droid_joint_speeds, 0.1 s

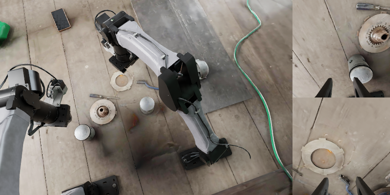R joints 25 138 130 -80 1 -6, 431 -32 62, 2 0 -100, 50 -86 1, 46. L joints 1 87 72 -71 1 20, 273 234 117, 5 0 -100, -33 -94 -1, 37. Camera 88 -11 688, 29 -9 -95, -30 -95 0

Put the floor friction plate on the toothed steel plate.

[0.00, 0.01, 0.01, -0.01, 0.01, -0.02, 0.50, 0.25, 0.06, 0.07, -0.02, 0.00, 0.23, 0.61]
